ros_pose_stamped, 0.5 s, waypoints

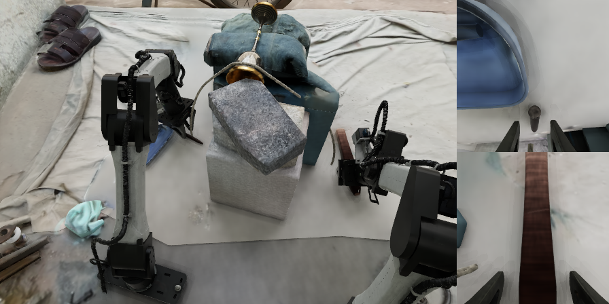R 424 -207 23, 54 17 -82, 30 -96 0, 68. L 420 283 28, -8 -29 -95, 97 -26 0, 32. Camera -116 -17 782, 54 17 -82, 29 -96 -1
right_pose: {position: {x: 0.4239, y: -0.2070, z: 0.0233}, orientation: {x: -0.944, y: -0.142, z: -0.294, w: 0.045}}
right_gripper: {position: 0.0677}
left_pose: {position: {x: 0.4205, y: 0.2830, z: 0.0285}, orientation: {x: 0.784, y: 0.602, z: -0.120, w: 0.090}}
left_gripper: {position: 0.0318}

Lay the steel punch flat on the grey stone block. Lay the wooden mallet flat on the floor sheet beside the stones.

right_pose: {position: {x: 0.4229, y: -0.2079, z: 0.0208}, orientation: {x: -0.945, y: -0.134, z: -0.295, w: 0.043}}
right_gripper: {position: 0.0673}
left_pose: {position: {x: 0.4206, y: 0.2853, z: 0.0190}, orientation: {x: 0.785, y: 0.604, z: -0.111, w: 0.083}}
left_gripper: {position: 0.0302}
